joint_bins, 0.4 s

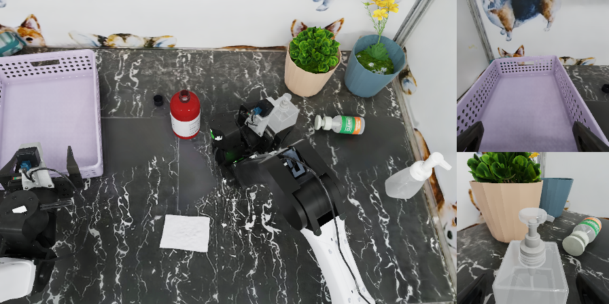R joints 28 144 80 44 79 20, 514 -207 41, 65 -76 -7, -76 -65 0, 93. L joints -7 85 13 63 -14 2, 365 303 135, 98 14 -14, 13 -99 -7, 93. Camera -4 2 858, 45 -9 -89, -5 -100 7

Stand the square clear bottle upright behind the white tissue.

128 128 128 128 128 128 255 128 128 128 128 128 128 255
